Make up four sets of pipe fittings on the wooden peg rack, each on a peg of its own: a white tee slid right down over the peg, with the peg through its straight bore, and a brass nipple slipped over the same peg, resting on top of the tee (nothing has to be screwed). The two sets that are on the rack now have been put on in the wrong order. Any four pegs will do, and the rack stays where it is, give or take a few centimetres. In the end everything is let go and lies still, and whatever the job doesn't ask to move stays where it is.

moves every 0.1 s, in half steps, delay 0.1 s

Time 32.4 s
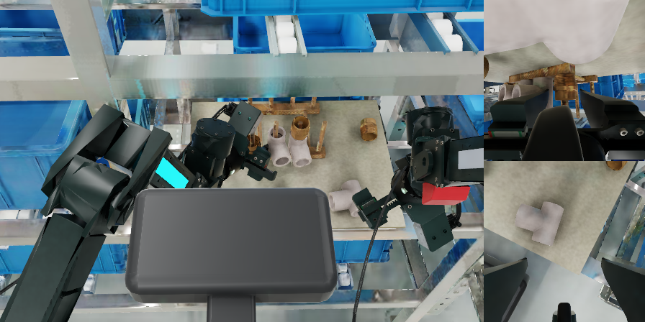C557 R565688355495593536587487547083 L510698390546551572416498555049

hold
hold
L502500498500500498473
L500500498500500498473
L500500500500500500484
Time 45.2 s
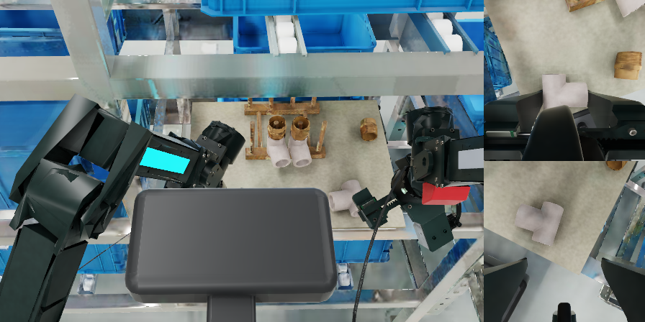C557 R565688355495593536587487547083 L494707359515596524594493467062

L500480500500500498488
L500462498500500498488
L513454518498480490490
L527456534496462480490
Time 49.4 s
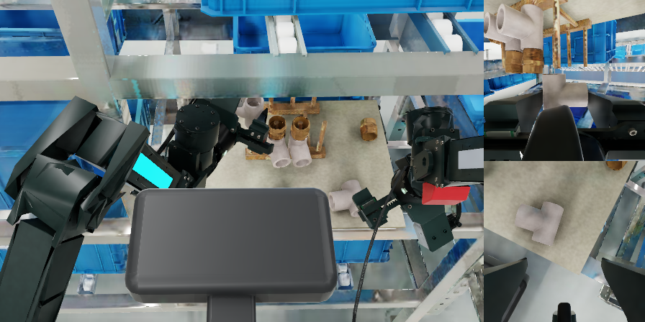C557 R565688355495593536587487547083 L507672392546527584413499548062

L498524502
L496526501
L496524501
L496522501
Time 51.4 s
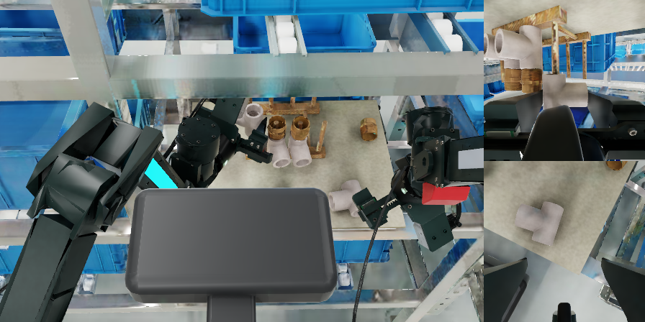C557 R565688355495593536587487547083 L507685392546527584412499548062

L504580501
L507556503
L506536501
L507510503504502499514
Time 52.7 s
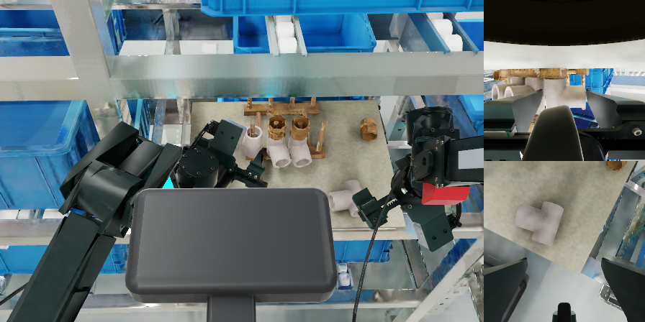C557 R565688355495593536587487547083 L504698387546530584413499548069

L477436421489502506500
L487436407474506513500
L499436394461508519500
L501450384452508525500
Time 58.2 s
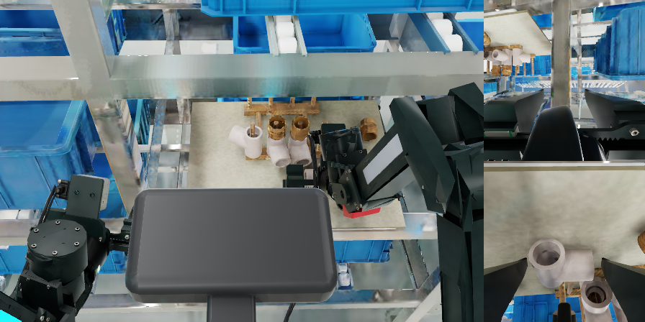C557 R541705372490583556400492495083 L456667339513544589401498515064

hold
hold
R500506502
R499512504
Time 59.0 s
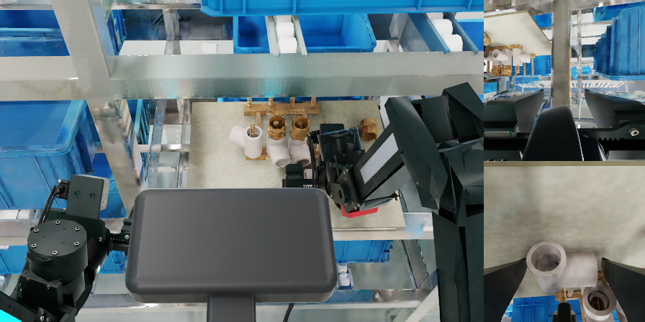C557 R541707375491582557400492495083 L456667339513544589401498515064

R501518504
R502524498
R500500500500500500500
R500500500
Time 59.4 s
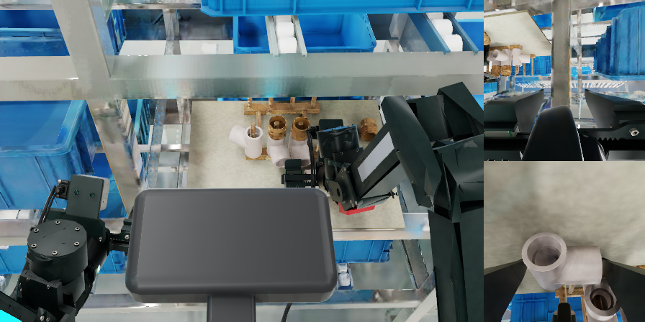C557 R541708378491580560400493495083 L456667339513544589401498515064

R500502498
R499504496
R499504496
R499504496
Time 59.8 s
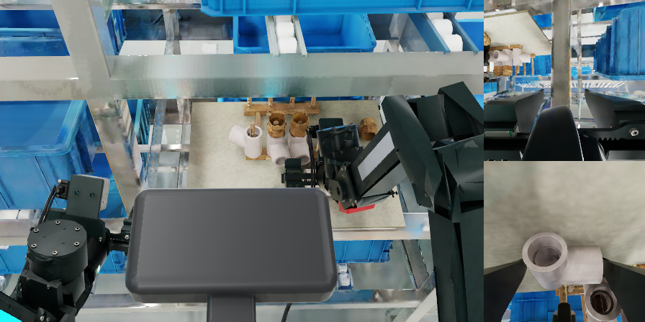C557 R541707378492580559400493495083 L456667339513544589401498515064

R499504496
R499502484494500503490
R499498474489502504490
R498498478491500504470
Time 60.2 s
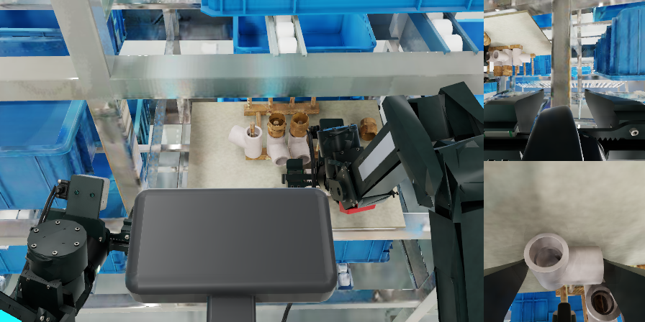C557 R542707376492582557400493496074 L456667339513544589401498515064

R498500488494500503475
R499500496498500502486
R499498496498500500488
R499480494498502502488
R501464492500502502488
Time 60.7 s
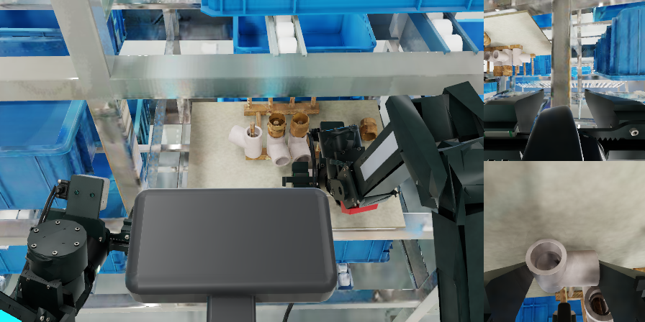C557 R541707374491583555400492496062 L456667339513544589401498515064

R500452488508516523490
R499452484516530540490
R499464482519544570490
R497470484523552591490
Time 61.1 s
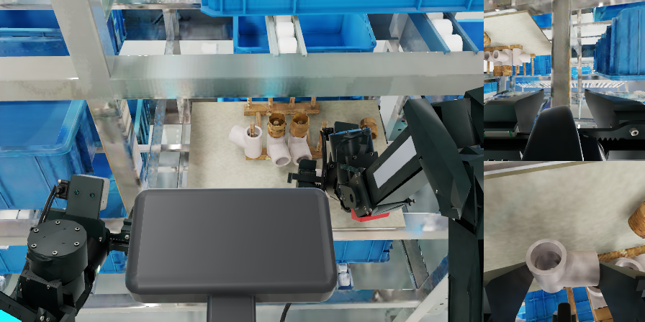C557 R542701369483577561405471510062 L456667339513544589401498515064

R495470497517556605490
R494466509511556606490
R494462523505554605490
R497466527499552604490
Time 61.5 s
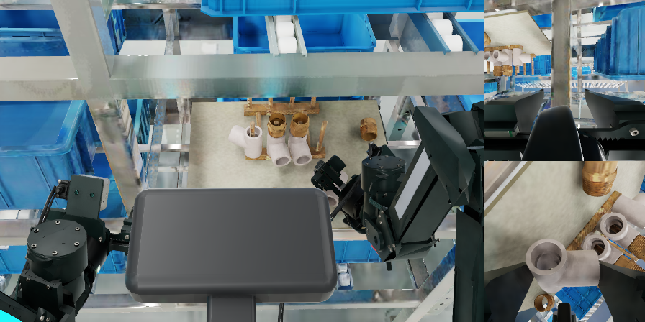C557 R542698368465556575450421536062 L456667339513544589401498515064

R499470529493548607490
R500470524492544609490
R500468524486538610490
R500466524484532611490
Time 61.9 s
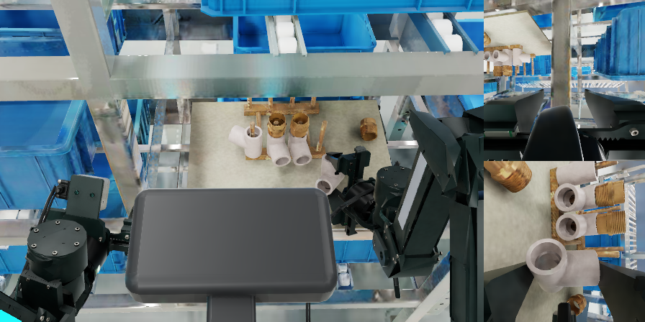C557 R542694373458536584520414547062 L456667339513544589401498515064

R502452532469528597490
R503438538455526586490
R503420550440526570490
R505424550425528559490
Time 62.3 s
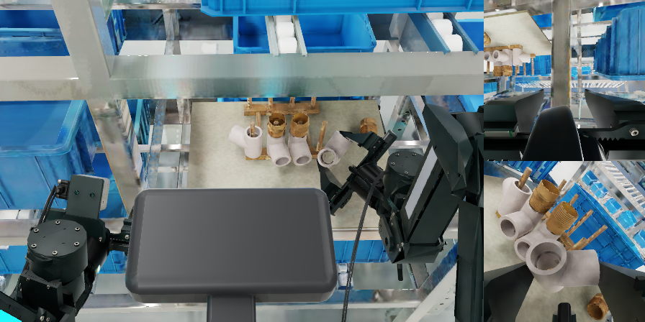C557 R543681382456532584568451554062 L456667339513544589401498515064

R504438544422530551490
R505454536423532545490
R500494522443524531490
R493520516462516517490
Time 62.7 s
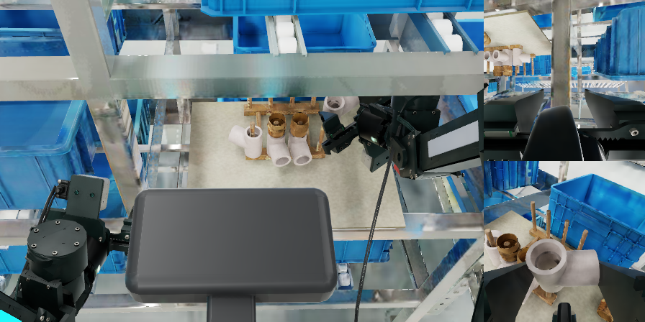C557 R543669391458550576584490553062 L456667339513544589401498515064

R491532506481506508490
R492522503494502503490
R496506503
R497498505
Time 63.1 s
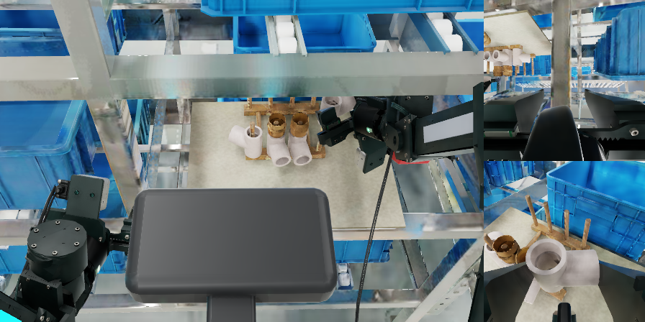C557 R543674393459557571587500550062 L456667339513544589401498515064

R496498503
R496498503
R496498501
hold
hold
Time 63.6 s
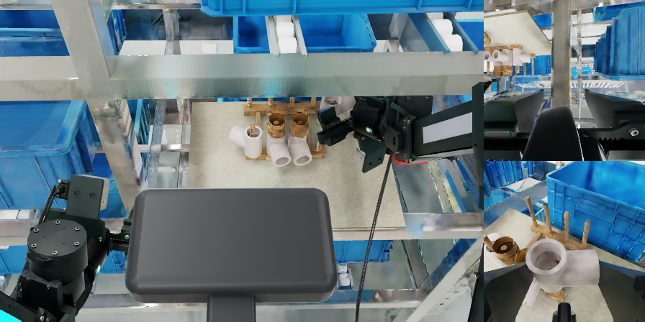C557 R542673393459556572587500550062 L456667339513544589401498515064

hold
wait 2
R500506502
R499510504
R498516502
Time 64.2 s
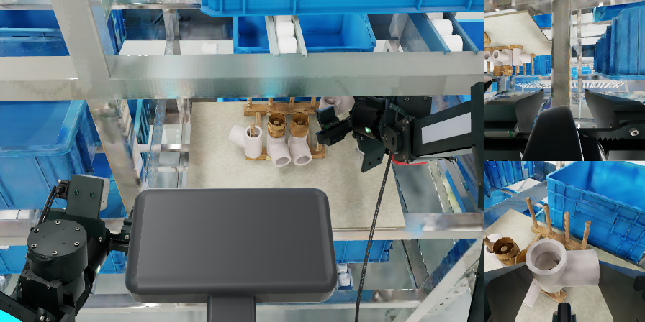C557 R542675393459556572587500550062 L456667339513544589401498515064

R500514502
R500512502
R500514502
R502516500
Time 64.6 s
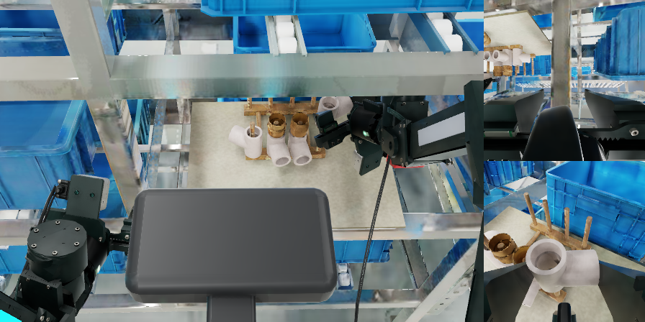C557 R542677393459556572587500550062 L456667339513544589401498515064

R502516500
R500516500
R502516500
R502510500
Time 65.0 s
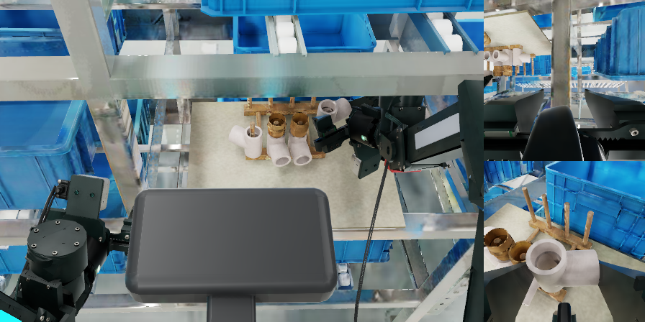C557 R542680393459556572587500550062 L456667339513544589401498515064

hold
hold
hold
R500528500
R500554500
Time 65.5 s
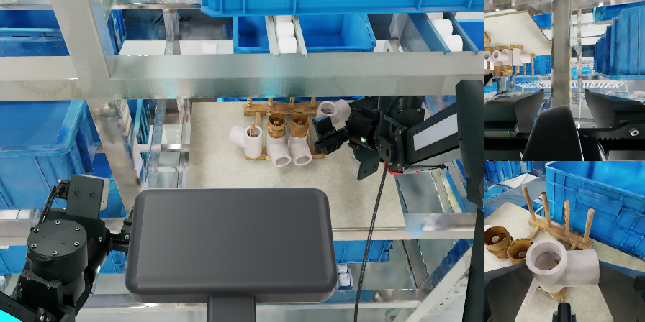C557 R542682393459556572587500550062 L456667339513544589401498515064

R498576500
R498578502
R498562502
R498540502
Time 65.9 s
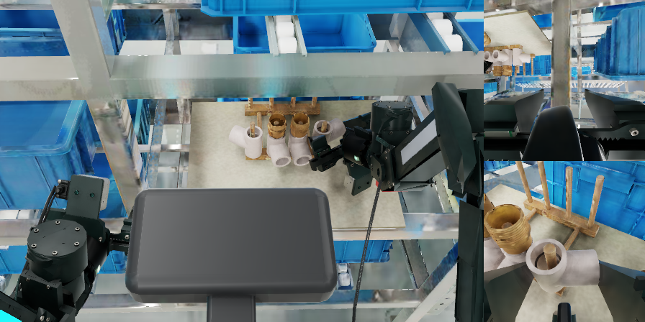C557 R542697393459557571587501550062 L456667339513544589401498515064

R499514504502500498514
R499504504502500498507
hold
R498504498
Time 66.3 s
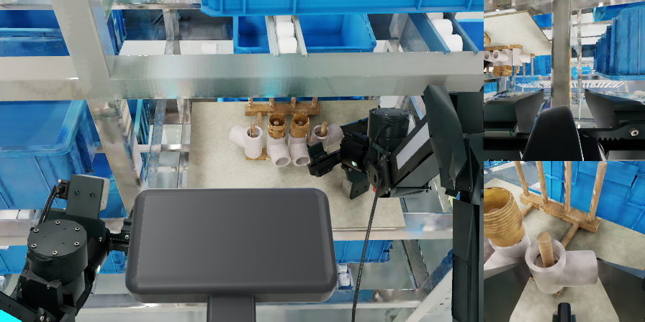C557 R542698394459556572587500550069 L456667339513544589401498515064

hold
R500502498
R499504496
R500502498
R504490489
R509480480
R519456470
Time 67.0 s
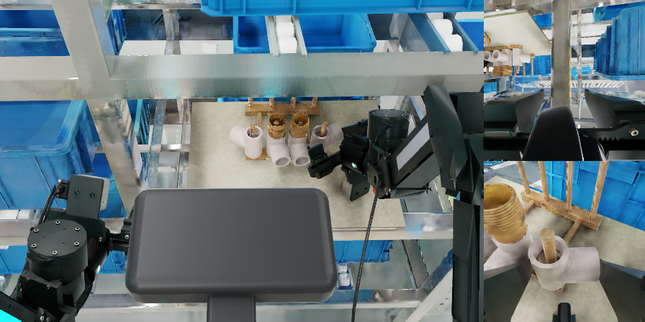C557 R542698391459557571587500550068 L456667339513544589401498515064

R528438464
R531444468511488484500
R527460473518476468500
R524486485528460442500
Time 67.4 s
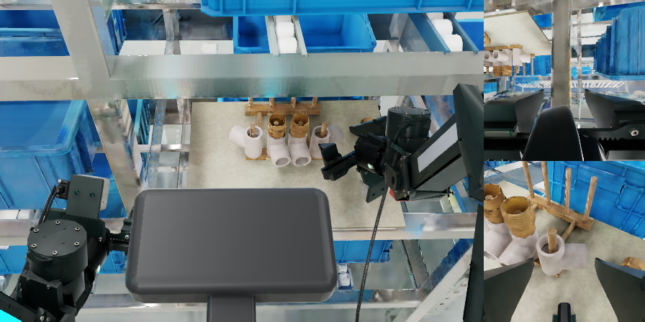C557 R547688385460557572584490554068 L456667339513544589401498515064

R524502498535448424500
R525510503539442413494
R527510505539442411494
R527510505536442410494
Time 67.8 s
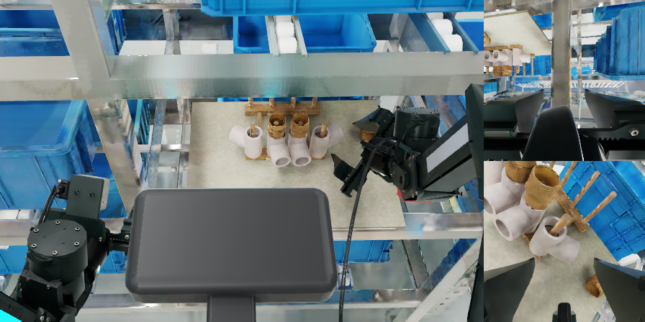C557 R551690385464560572545444569063 L456667339513544589401498515064

R527510505534440410500
R527510505534438410500
R529512505532438411500
R529510505530438411495
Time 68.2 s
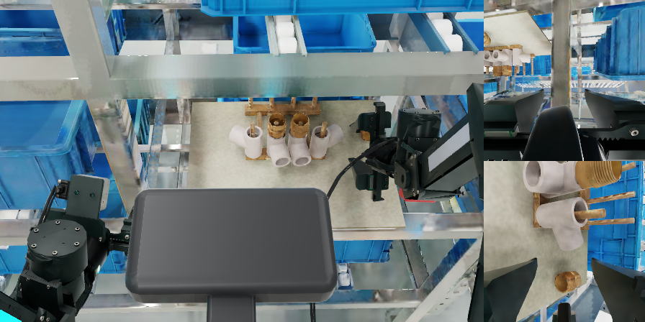C557 R555693385469563571482423561060 L456667339513544589401498515064

R530508507528438409495
R530508507526436410495
R530510507524434410500
R527510505521438415500
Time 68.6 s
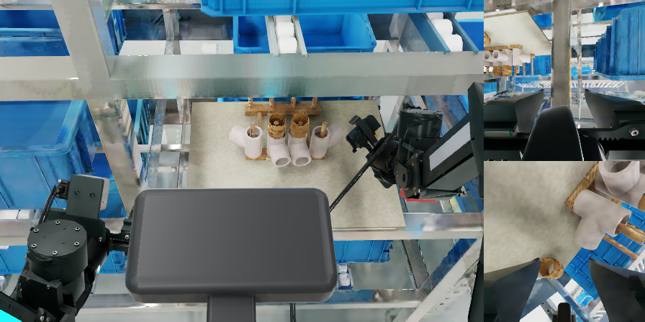C557 R559695385476567570425441531054 L456667339513544589401498515064

R525508505518440421500
R518502507513460447500
R513498506508476468500
R509498504503490485500
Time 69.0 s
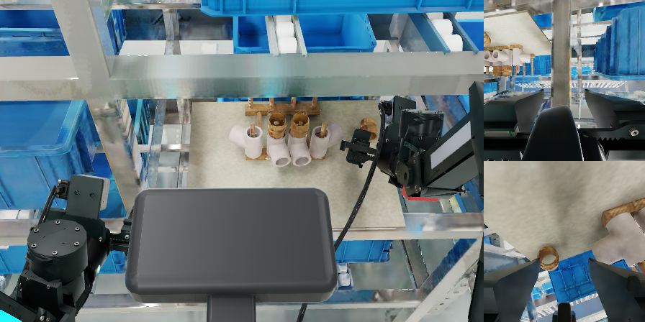C557 R562697385480570569405468505054 L456667339513544589401498515064

R505498505503496493500
R505496505
R505496503
R505494505
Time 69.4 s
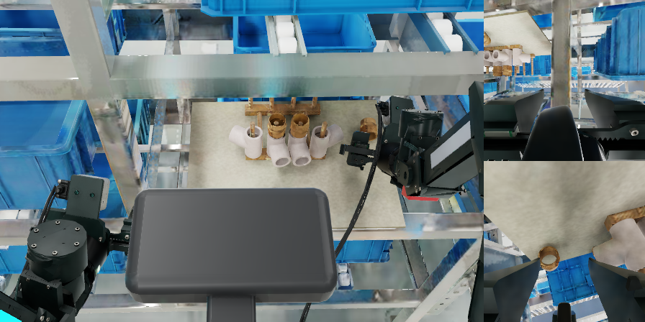C557 R563697385481570569404472502054 L456667339513544589401498515064

R505494505
R503494506
R503494504
R500496502
hold
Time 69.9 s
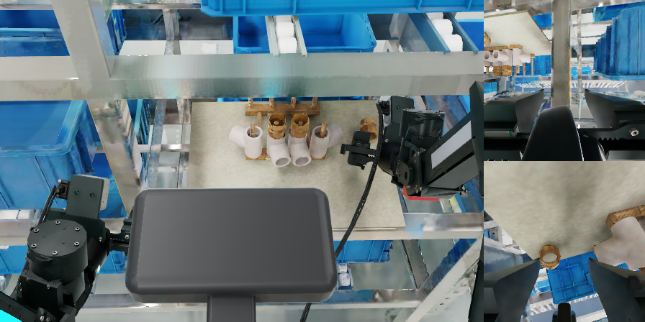C557 R563697386481570569404473501054 L456667339513544589401498515064

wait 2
R511502528
R523506557
R527524566
R517542558
R501550538494498503500
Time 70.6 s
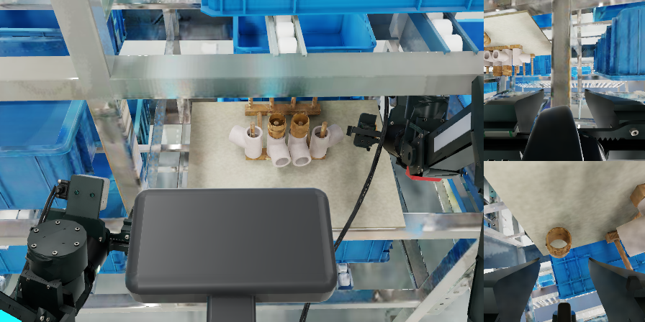C557 R568699399483568571404474502054 L456667339513544589401498515064

R492550522
R490540512
R488528510
R491514508
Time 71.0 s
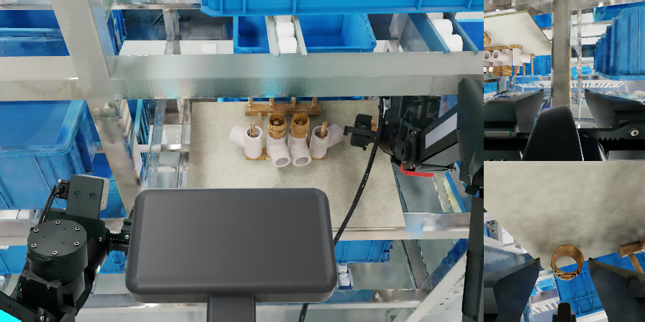C557 R568706402482569570404474502054 L456667339513544589401498515064

R492512501
R494510499498500502466
R494506499498500502466
R496504499498500502480
